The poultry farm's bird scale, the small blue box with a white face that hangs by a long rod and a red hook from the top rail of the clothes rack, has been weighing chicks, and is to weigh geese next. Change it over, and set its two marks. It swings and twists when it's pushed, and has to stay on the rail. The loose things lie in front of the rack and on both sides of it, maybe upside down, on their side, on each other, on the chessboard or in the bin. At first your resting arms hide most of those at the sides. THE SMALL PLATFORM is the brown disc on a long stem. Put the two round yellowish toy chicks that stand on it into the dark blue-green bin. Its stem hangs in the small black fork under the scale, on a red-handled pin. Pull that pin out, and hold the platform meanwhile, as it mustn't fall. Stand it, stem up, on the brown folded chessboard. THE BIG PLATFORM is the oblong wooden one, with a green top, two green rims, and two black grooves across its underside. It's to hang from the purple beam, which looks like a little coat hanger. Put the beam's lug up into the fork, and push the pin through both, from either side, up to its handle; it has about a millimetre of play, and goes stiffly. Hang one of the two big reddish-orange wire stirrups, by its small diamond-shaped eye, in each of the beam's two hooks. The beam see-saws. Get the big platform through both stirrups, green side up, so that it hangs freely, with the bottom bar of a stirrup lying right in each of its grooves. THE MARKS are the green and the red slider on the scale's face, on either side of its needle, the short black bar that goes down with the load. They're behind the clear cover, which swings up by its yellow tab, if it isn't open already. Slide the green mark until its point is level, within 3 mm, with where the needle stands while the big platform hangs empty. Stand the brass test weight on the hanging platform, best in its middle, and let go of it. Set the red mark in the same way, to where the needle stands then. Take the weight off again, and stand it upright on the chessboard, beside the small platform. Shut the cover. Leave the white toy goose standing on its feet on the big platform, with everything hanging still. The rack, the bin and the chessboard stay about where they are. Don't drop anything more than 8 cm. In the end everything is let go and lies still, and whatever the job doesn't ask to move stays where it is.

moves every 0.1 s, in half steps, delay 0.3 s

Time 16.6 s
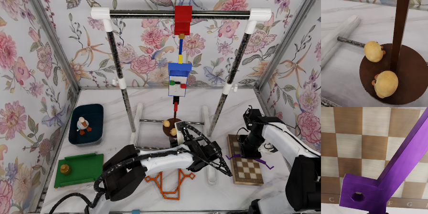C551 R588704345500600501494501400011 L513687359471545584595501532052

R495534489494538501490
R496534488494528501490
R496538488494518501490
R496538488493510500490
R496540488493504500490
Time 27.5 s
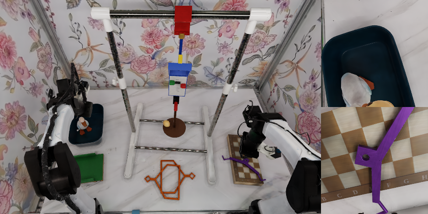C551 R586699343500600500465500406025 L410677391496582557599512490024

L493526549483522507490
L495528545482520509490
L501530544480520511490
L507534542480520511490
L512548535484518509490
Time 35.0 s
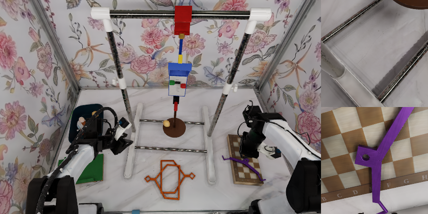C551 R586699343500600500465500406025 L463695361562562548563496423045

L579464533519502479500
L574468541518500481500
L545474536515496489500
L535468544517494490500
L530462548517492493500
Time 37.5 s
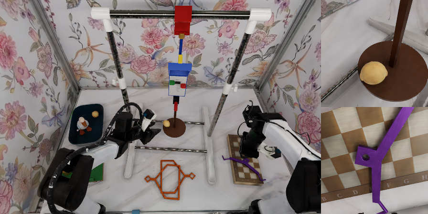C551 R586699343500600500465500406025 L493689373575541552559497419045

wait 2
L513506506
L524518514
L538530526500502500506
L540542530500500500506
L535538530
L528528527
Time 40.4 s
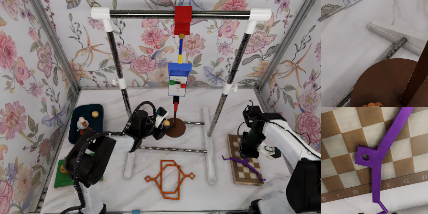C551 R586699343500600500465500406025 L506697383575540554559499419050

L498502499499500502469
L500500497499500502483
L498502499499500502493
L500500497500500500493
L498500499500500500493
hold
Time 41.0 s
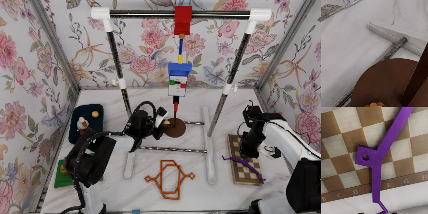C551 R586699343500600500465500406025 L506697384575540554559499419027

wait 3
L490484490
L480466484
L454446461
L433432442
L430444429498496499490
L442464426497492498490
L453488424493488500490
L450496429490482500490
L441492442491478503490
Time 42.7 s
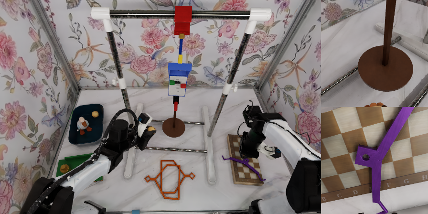C551 R586699343500600500465500406025 L488679363568538563569499427027

L407510496480472518490
L412496504483476517490
L413486513486478520490
L415488514486478520490
L418494516485480521490
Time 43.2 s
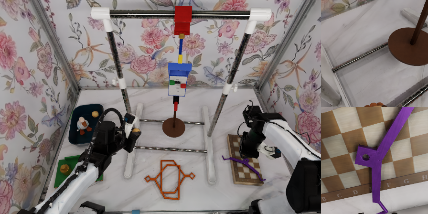C551 R586699343500600500465500406025 L471678361552548571581498442027

L417500521485482521490
L417504525482482522490
L418504526482482522490
L422500528484482523490
L423500530485482521490
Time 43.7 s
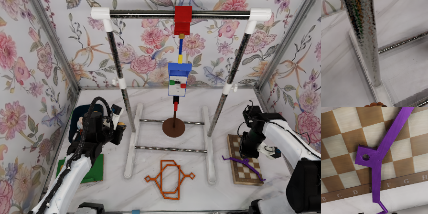C551 R586699343500600500465500406026 L454674366535558574590503456027

L422502531484482523490
L420502534484482523490
L422502536484482523490
L422504536484482523490
L422506536482482522490
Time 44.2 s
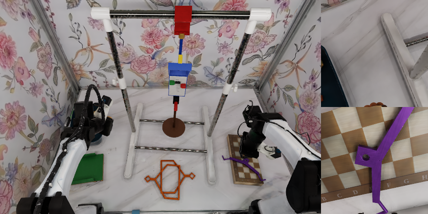C551 R586699343500600500465500406026 L441674373519567572594510466027

L422508536482482522490
L423508537482480522490
L423510537481480523490
L425512538481480523490
L425514538480480522490
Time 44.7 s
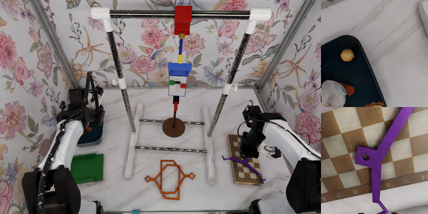C551 R586699343500600500465500406026 L426674383501575566595519477027

L427518535480480522490
L427520535478480521490
L429524531478478521490
L429526531478478521490
L435530528478478521490
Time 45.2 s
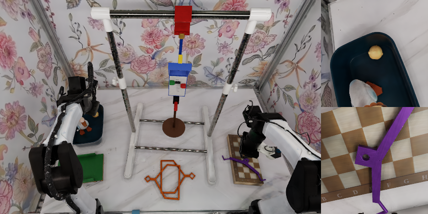C551 R586699343500600500465500406026 L415676393485580558595528485027

L437534527476478520490
L441540525476476520490
L445546523475474519490
L454558517476472517490
L465564512474472516490
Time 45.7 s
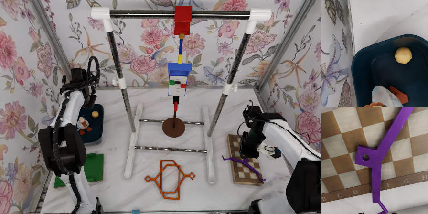C551 R586699343500600500465500406026 L404680404468583546591540492027

L472578505478474514490
L477586501480478511490
L486566493485484507490
L483562496491490506490
L481558499497492505490
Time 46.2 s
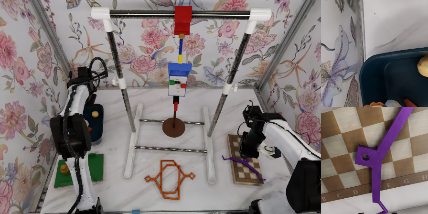C551 R586699343500600500465500406026 L396692410455584531588548499027

L483548500499494504490
L481562499498494503490
L483566500
L481566499
L482556497496496502490
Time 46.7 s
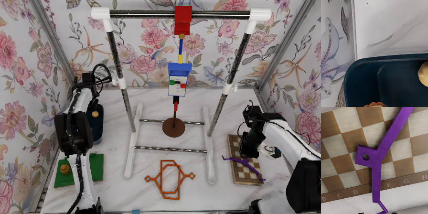C551 R586699343500600500465500406026 L395701410452584526587549500027

L481548496496496502490
L479542495
L480542494496496502490
L481544492494496501490
L482546490493498503490
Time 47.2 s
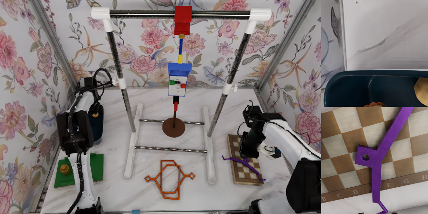C551 R586699343500600500465500406026 L395708412452584527587550500027

L484544489493498503490
L484544489492498501490
L484538489492498501490
L485532487492498501490
L486524488494498501490
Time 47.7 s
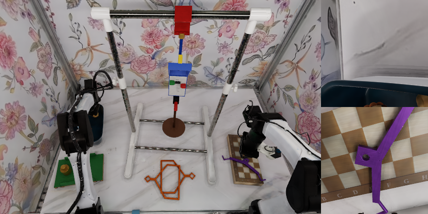C551 R586699343500600500465500406026 L393712413452583527587550502027

L488520489
L488522489494498501490
L488522486494498501490
L489520488494498501490
L492518490494498501490
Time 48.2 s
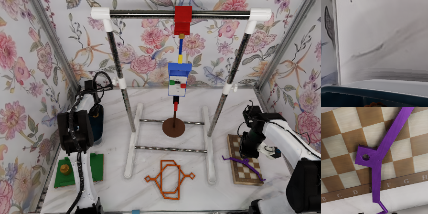C551 R586699343500600500465500406026 L393714413452583527587550502027

L498510496
hold
hold
L502496501
L502496501
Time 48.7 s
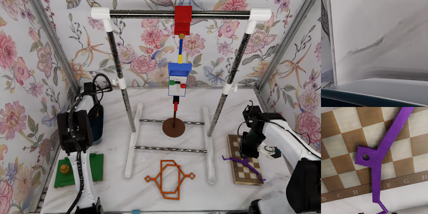C551 R586699343500600500465500406026 L391717411451584524587550501027

L502496501
L502496501
L502496501
L502496501
L502496501
L502496501
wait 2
L499496502
L500496503
L500496503
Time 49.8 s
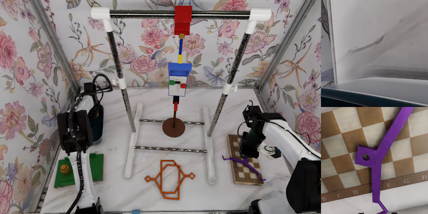C551 R586699343500600500465500406026 L391717411451584524586550501027

L500496503
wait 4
L500500500500500500519
L500500500500500500519
L500500500500500500514
hold
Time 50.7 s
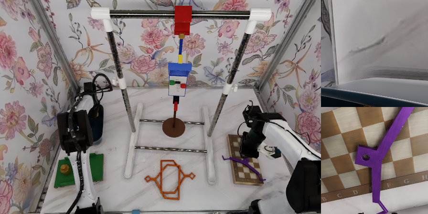C551 R586699343500600500465500406026 L391717411451584524586550501029

hold
hold
R493498503505494496500 L505478496
R488498506509488494500 L511454495
R482496509514482490500 L516426491
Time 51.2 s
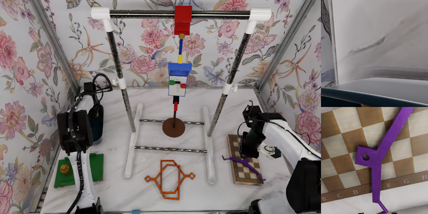C551 R586699343500600500465500406026 L391717411451584524586550501045

R483494510518478488500 L518402491
R485492511519478487500 L522390489
R488492514519480487500 L524380483507498497500
R490494515519480487500 L527380475509498494500
R494496513517484490500 L525400471507498493500
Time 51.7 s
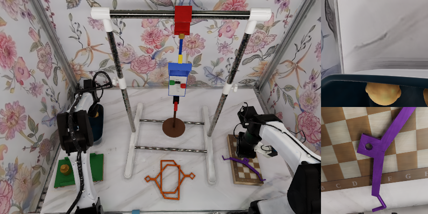C551 R583698344502600503472504404026 L392713410451585522587550500045

R491494513518482488500 L532420464512498486500
R487494515521478488500 L540436460516498480500
R483492517523474484500 L546448454518500474500
R482490519526472484500 L549454458521500470500
R484490523526474484500 L548456465524498468500
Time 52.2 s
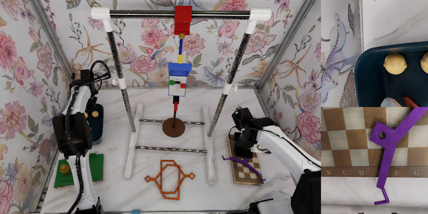C551 R580698345507599513483514402026 L395695408452584525587549501045

R484490523526474484500 L548458470526498467500
R486490524526474484500 L551460469526498467500
R484488523526474484500 L552458471527498465500
R482486526529474483500 L552458471527496465500
R480484525529474483500 L552458471527496465500
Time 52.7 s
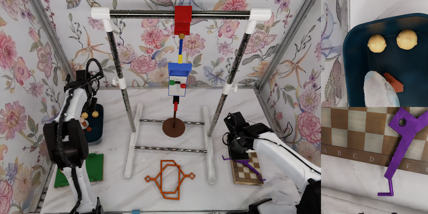C551 R575697347511596526503526403026 L404687398466588532594534505045

R482486526529474483500 L553460473527496465500
R483484527527476485500 L553462473525496464500
R483484527527476485500 L552464475524494466500
R481482528530474485500 L552466475522494464500
R479482527530472485500 L552468475522494464500
